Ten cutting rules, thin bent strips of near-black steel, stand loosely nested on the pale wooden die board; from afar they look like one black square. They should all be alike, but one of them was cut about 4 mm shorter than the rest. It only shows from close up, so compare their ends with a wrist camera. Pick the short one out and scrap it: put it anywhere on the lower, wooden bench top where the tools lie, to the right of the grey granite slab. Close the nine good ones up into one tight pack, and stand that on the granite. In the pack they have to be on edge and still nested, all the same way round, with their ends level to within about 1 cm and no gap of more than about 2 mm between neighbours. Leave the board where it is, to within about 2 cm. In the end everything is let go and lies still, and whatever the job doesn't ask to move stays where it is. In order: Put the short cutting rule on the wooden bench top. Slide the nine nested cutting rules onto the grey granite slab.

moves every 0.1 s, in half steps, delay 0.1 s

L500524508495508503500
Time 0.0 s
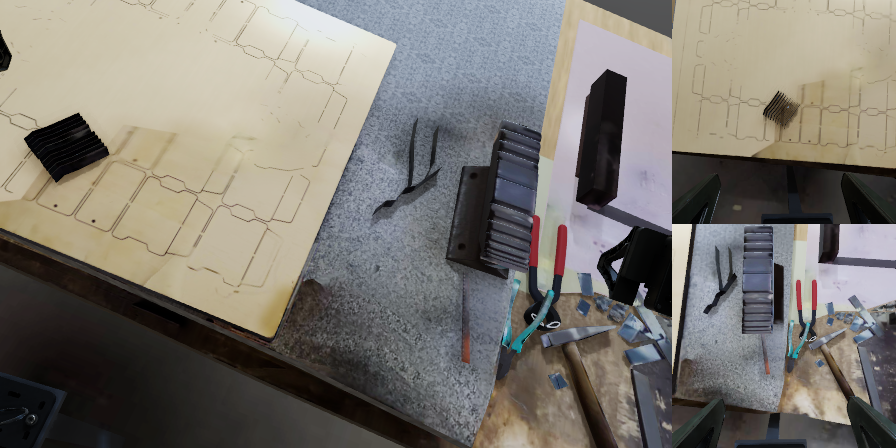C561 R602605297513587547596500474092 L432605342513588545597499474092

L502548516489514507500
L504570526484524512500
L505578530480528513500
L502568526484528512500
L502568526485530514500
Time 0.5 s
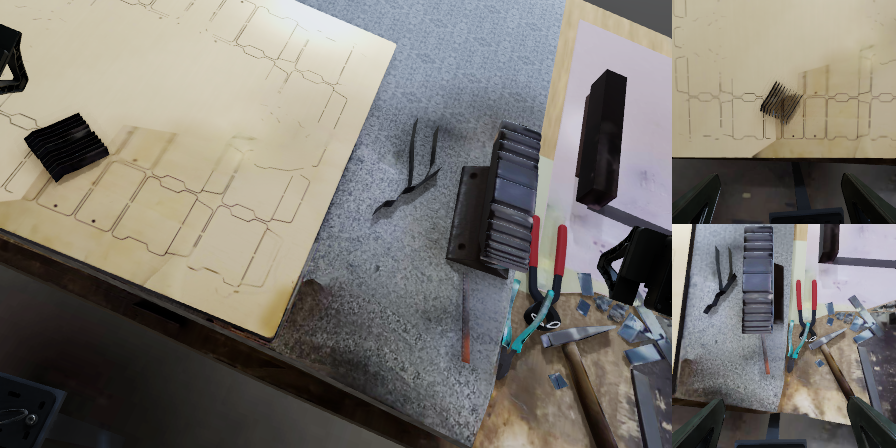C561 R602605297513587547596500474092 L433617346512593534594500466092

L502570528485532514500
L504568526485530514500
L504572526485532514500
L502574526485532516500
L502568526485530516500
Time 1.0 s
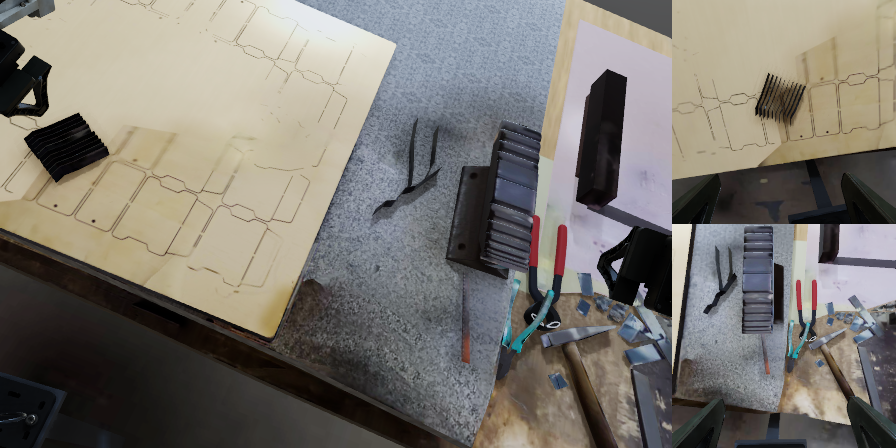C561 R602605297513587547596500474092 L433630350510597521588501452092

L502572524483530516500
L502566526487530513500
L500560525489528513500
L500546516490522510500
L499538515492520510500
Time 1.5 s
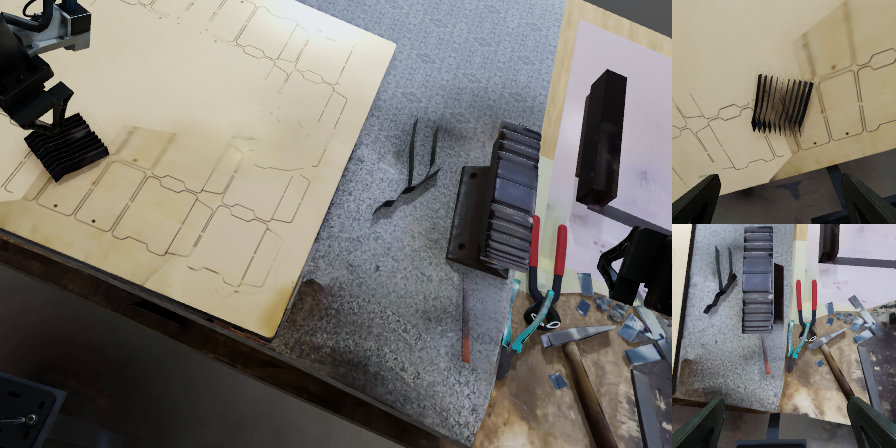C561 R602605297513587547596500474092 L433646355505600506577500436092

L502532516494518508500
L502528516496516507500
L502522518497514505500
L502514518501512504500
L502512518501510504500
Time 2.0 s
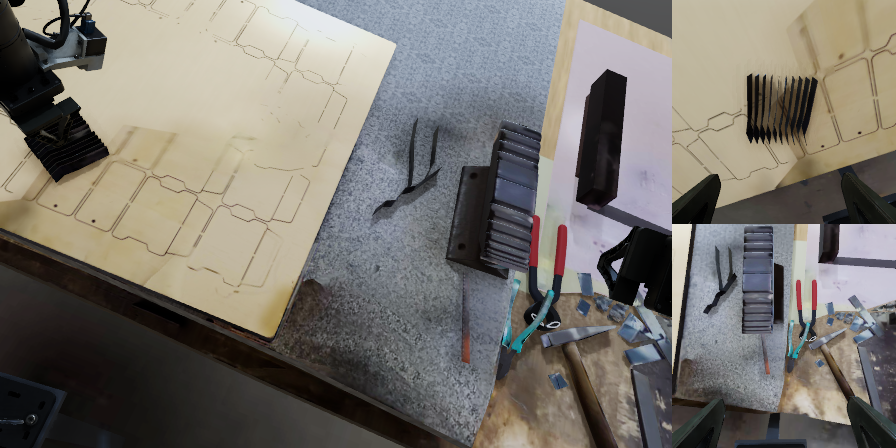C561 R602605297513587547596500474092 L433653356501600499572498430092

L503510520501510504500
L503512520501510504500
L503508520501508504500
L505500519505508503500
L505494519507506503500
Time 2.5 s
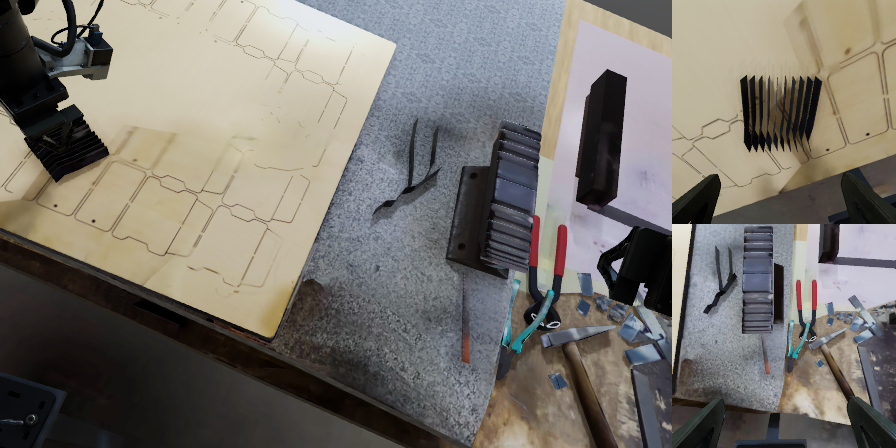C561 R602605297513587547596500474092 L433657356499600495569497428092

L505490519506504501500
L502490518506504501500
L503490520506504501500
L504492516506504501500
L502494510
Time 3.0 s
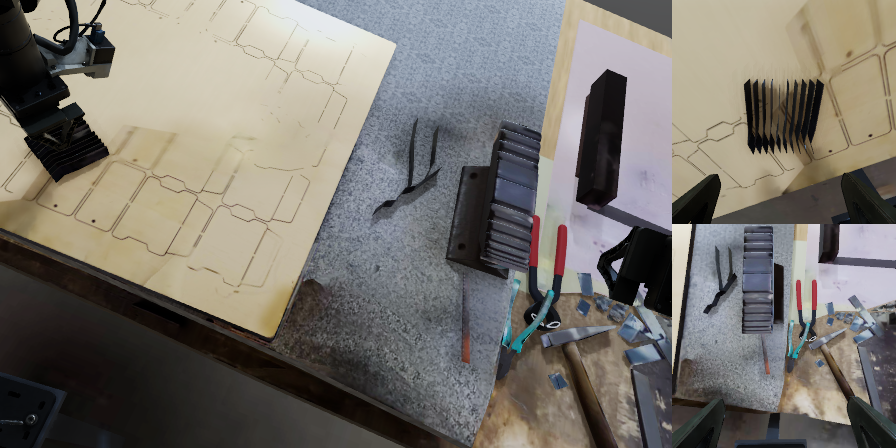C561 R602605297513587547596500474092 L433656358499600497568499427092

L501498504
L501498504
hold
hold
hold
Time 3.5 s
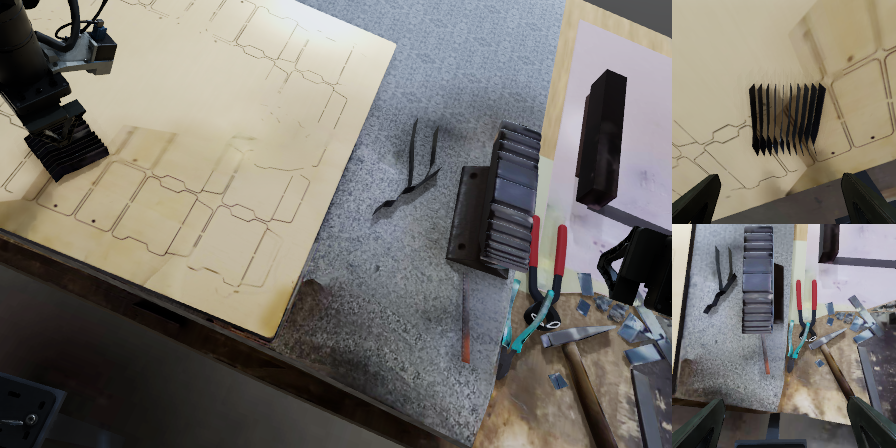C561 R602605297513587547596500474092 L434656359499600499567500426092

hold
L519508504
L540514505500502498500
L563524508499502496500
L574528510501498496500
L563524508501496496500
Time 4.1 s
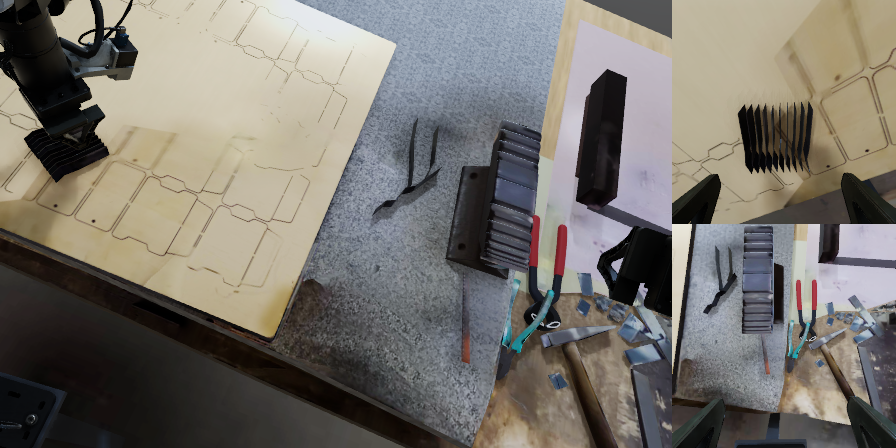C561 R602605297513587547596500474092 L441659361499600500563501423092

L563524506499494494500
L561522508499494494500
L555520506499494494500
L544522502499494494500
L531526501499492494500
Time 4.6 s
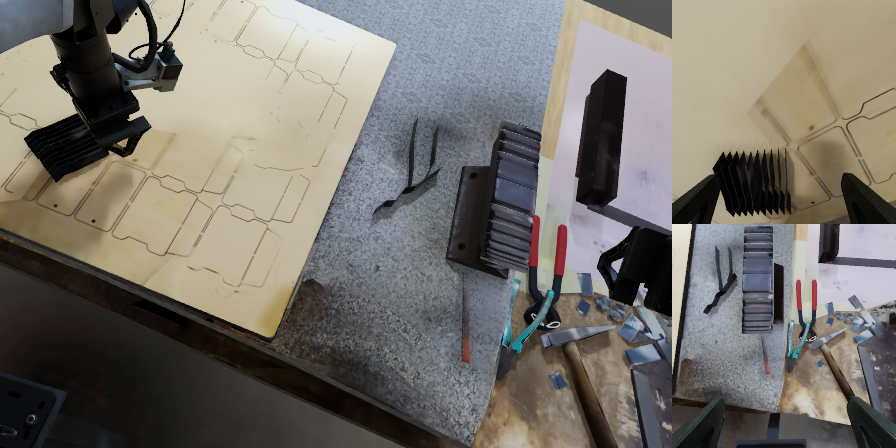C561 R602605297513587547596500474092 L453663363500600501561501421092

L520520499499492494500
L510526491495494495500
L503530485493494497500
L500536482491494498500
L494538475490494500500
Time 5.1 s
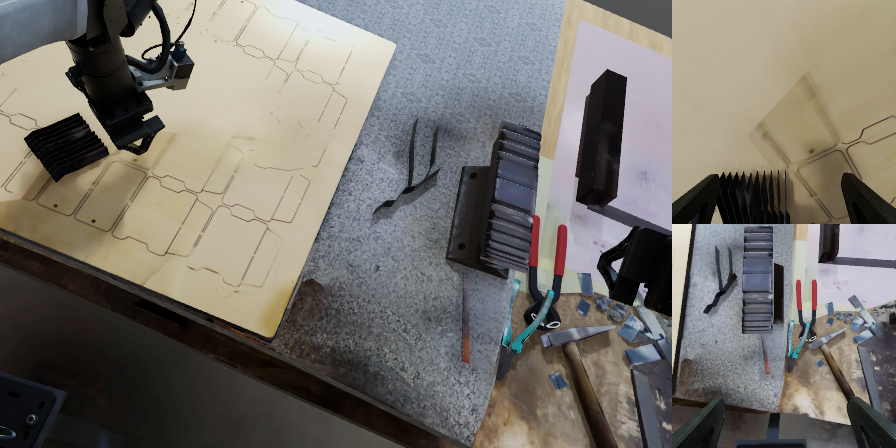C561 R602605297513587547596500474092 L457666365502600505562503422092

L493538471488496501500
L491534471488496501500
L487528470488496503500
L485524469487496505500
L483522469487496507500
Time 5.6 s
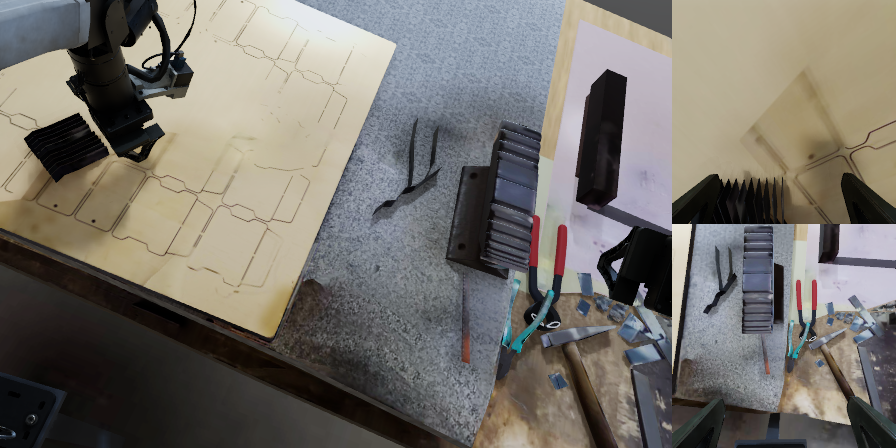C561 R602605297513587547596500474092 L456669364501600504562502422092

L485520473489496507500
L486520475489496505500
L488520474489496505500
L488520474489496505500
L488518474489496505500
L488518474489496505500
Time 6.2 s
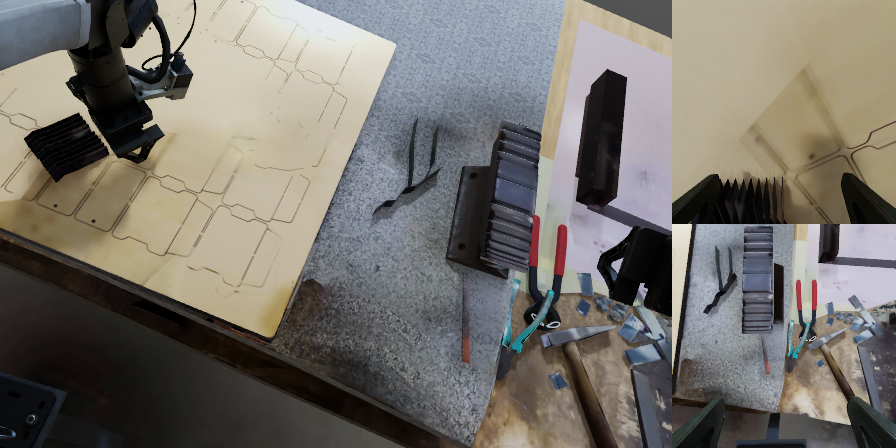C561 R602605297513587547596500474092 L456669364500600503562502422092

L491516479492496502500
L493510487494496501500
L496504493
hold
hold
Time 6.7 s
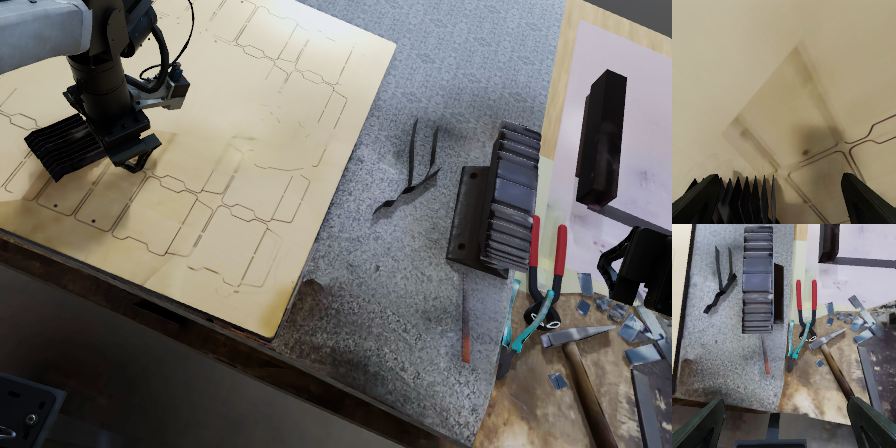C561 R602605297513587547596500474092 L455671361499600499563500423092

hold
L495500497499500502500
L492500494
L490498492497500507500
L488498491497500507500
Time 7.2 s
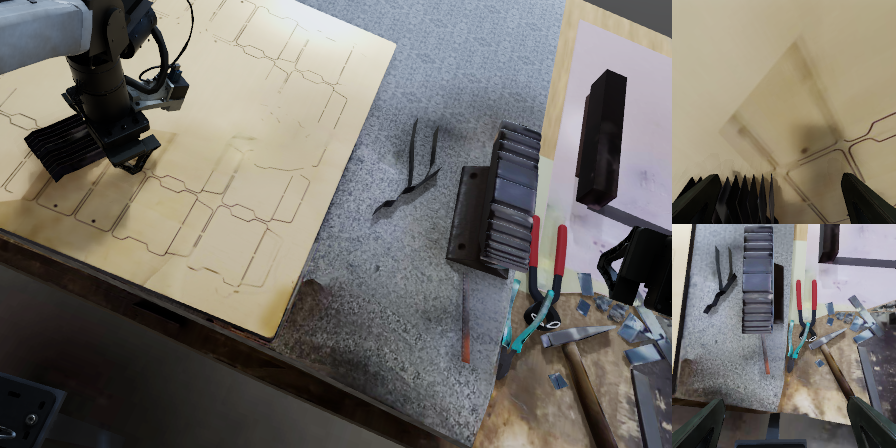C561 R602605297513587547596500474092 L454672360498600498564499423092

L486496493498500509500
L487496495498500509500
L486494493498500509500
L487494495499500506500
L487494495499500506500
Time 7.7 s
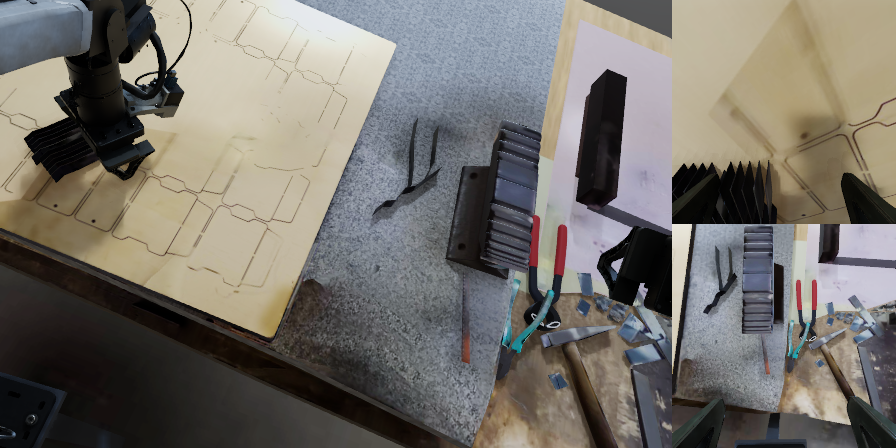C561 R602605297513587547596500474092 L452671357493600494564500423092

L486494493498502509500
L486494493498502509500
L487494495498502509500
L489496498
L494496501
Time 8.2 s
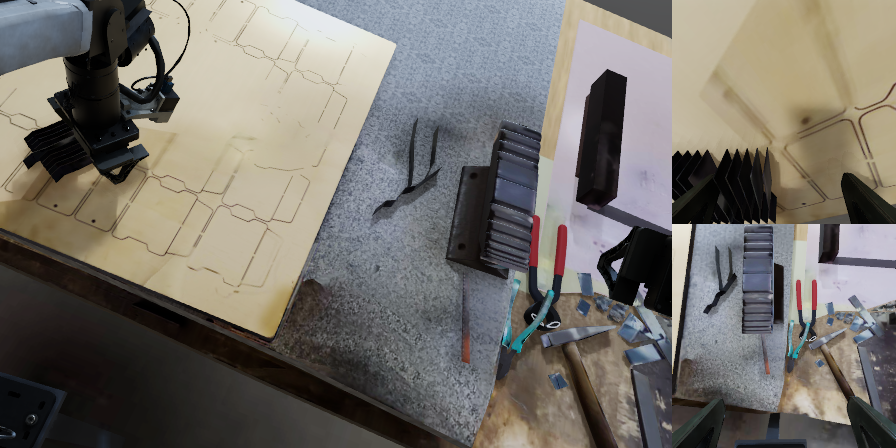C561 R602605297513587547596500474092 L449671355488599491563501423092

L499484506506500501500
L502474508510500498500
L502462508511500495500
L504452509515502494500
L497440505517500492500
L489434498515500492500
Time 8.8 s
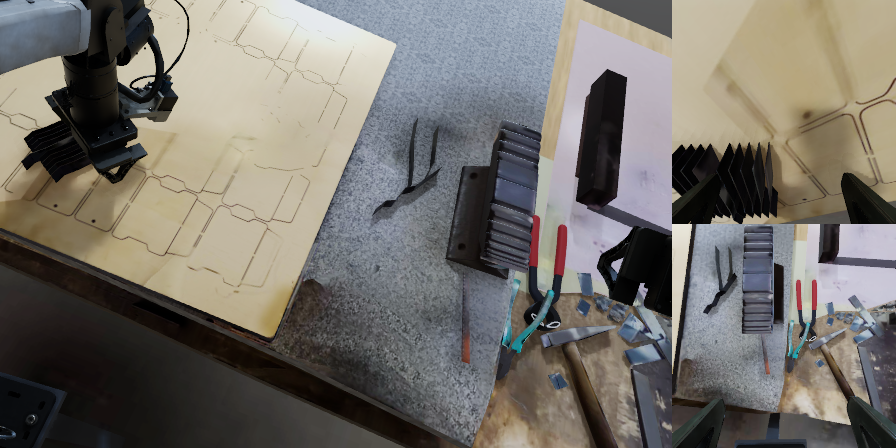C561 R602605297513587547596500474092 L449669355487599492563502423092

L467446491515488492460
L447462492514478491460
L428474492518466488460
L432478497519462485462
L454478498518470488474
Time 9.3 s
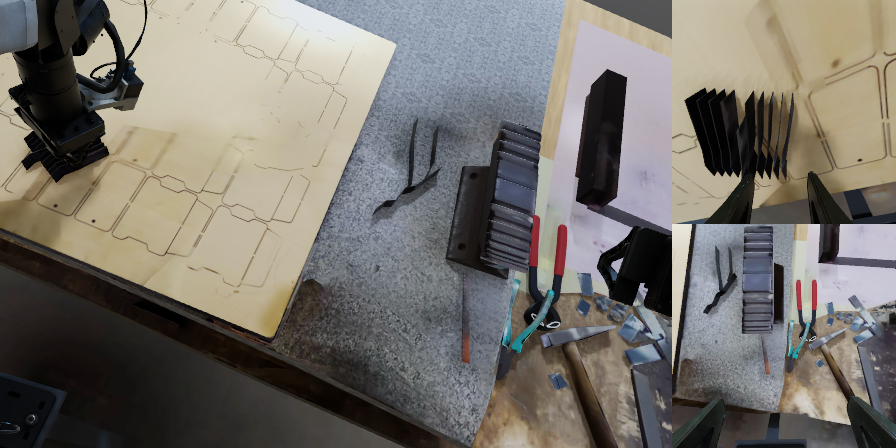C561 R602605297513587547596500474092 L438665352490599496573504432032

L466478502516474488493
L472480502516478488500
L468480503516478488500
L472478504516482488500
L485478508514488491500
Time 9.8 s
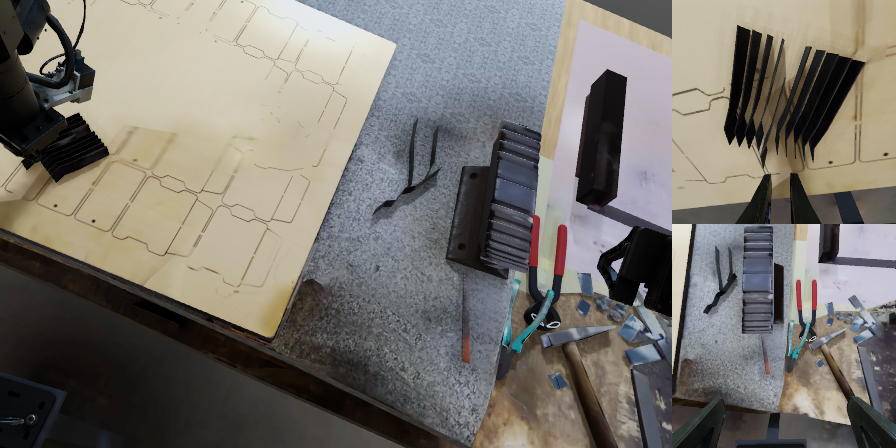C561 R602605297513587547596500474092 L430665350494600498584504445016

L491482506513492493500
L495486505513494493500
L493488504513494493500
L491488506513496495500
L491488506513496495500
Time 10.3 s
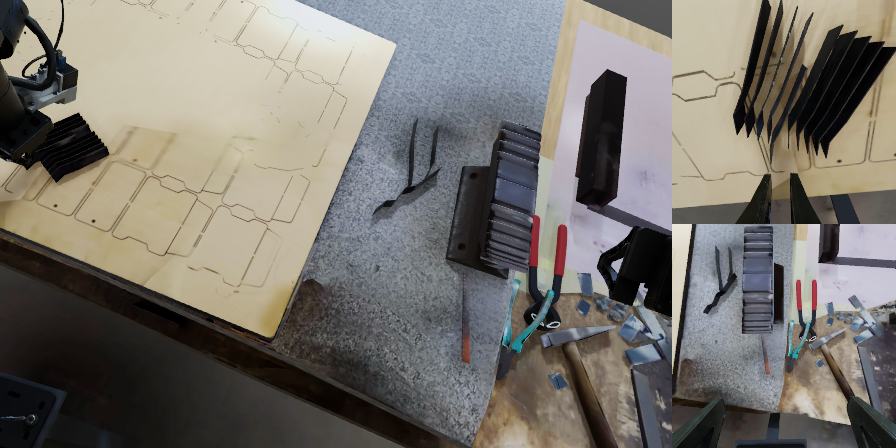C561 R602605297513587547596500474092 L426666349497600500587503451016

L494486508511498495500
L496482509511498495500
L501478512511500495500
L503478512511500495500
L503478512511502495500
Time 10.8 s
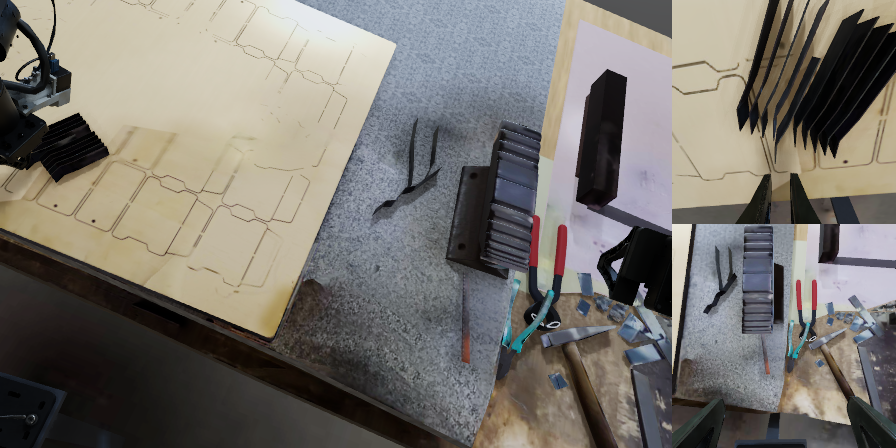C561 R602605297513587547596500474092 L425667348497600500588502453016

L503478512511500495500
L502482510512502497500
L501490506506502499500
hold
hold
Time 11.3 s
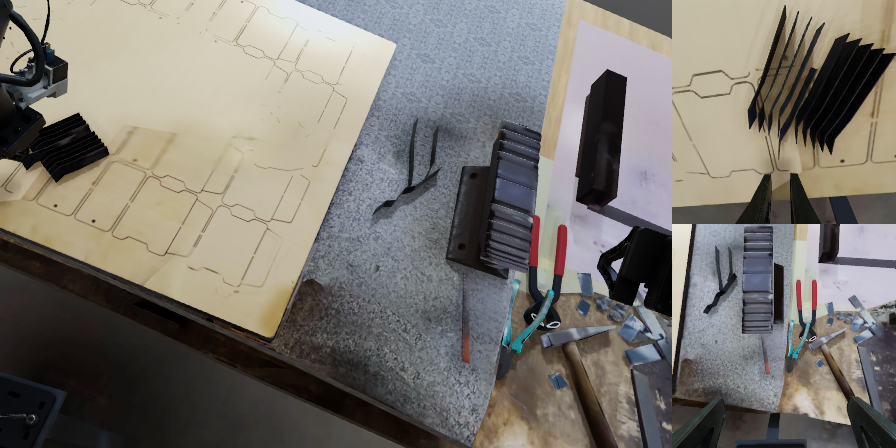C561 R602605297513587547596500474092 L425664349499600505588504453016

hold
L498510500
L498520500494500501500
L498528500492500502500
L498532500490500502500
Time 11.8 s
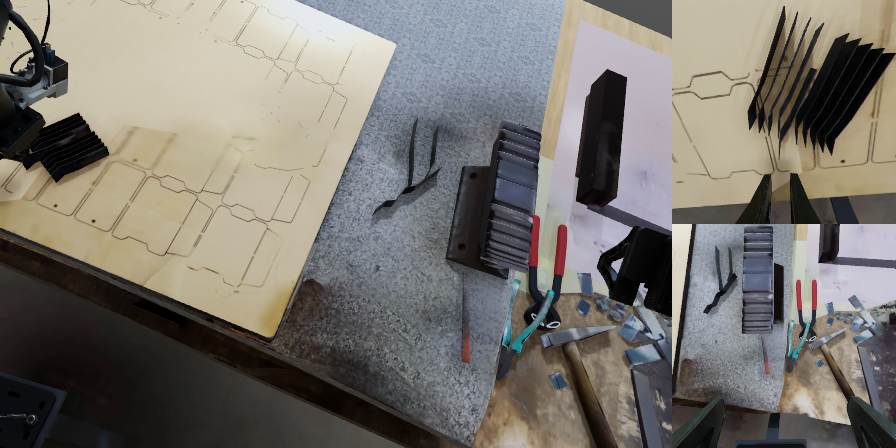C561 R602605297513587547596500474092 L425665350499600505588503453016

L498534500490500502500
L496532501490500502500
L496532501490500502500
L496534501490502502500
L497528503493502504500
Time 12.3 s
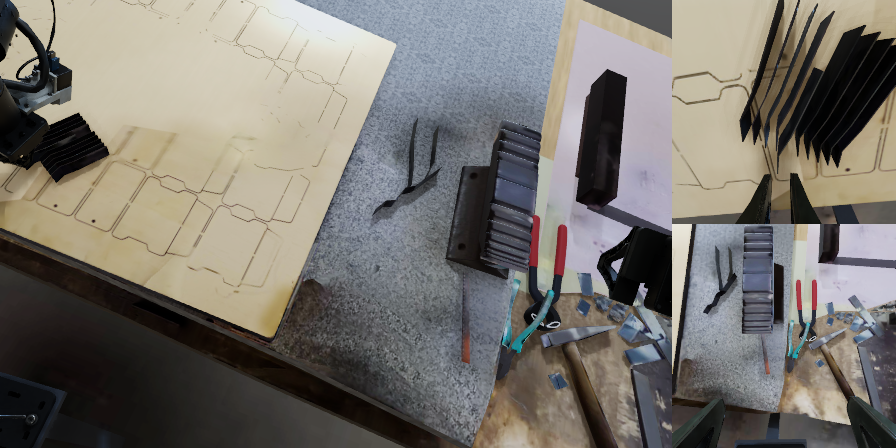C561 R602605297513587547596500474092 L425669349499600501588502452016

L496520501
L496516501
L496514501
L496514501
L496514501497500503495
L496512501497500503495
